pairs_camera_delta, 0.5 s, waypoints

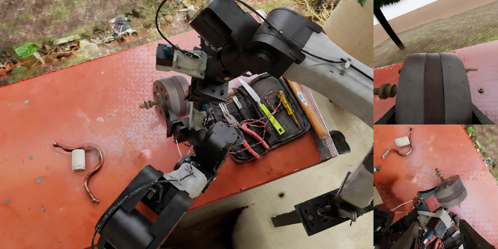R 8 -81 640, -50 19 84, 12 -95 29, 55. L -19 -47 820, -46 -75 48, 87 -26 42, 74. Camera 826, 0 -36 -93

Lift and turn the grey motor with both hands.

R: position x=+103 y=+19 z=-30 rotation rx=-2.3 ry=+1.0 rz=+12.5 grip=+1 | L: position x=-23 y=+9 z=+3 rotation rx=+6.0 ry=+15.1 rz=-4.7 grip=-41
